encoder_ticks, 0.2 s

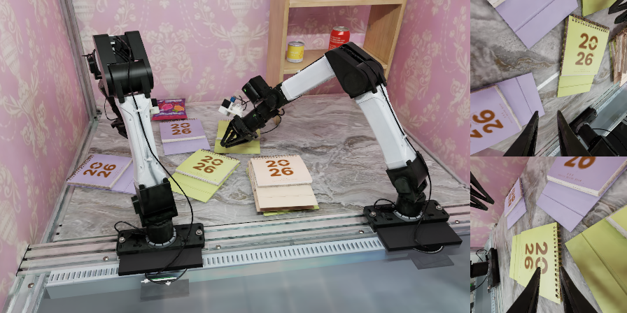R joints 40 128 87 -13 -37 13, 345 110 55, -1 77 -64, 63 -49 -60, 29. L joints 19 109 85 -80 19 51, 298 352 108, -11 -36 -93, -49 -79 37, 28. Camera -635 224 657, 83 -12 -55, -14 -99 0
2508,3505,3043,1902,1625,2191,29,2261,3284,3010,1140,2263,2632,28

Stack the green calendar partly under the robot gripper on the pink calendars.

2510,3532,3048,1914,1620,2181,30,2261,3284,3010,1140,2263,2632,29
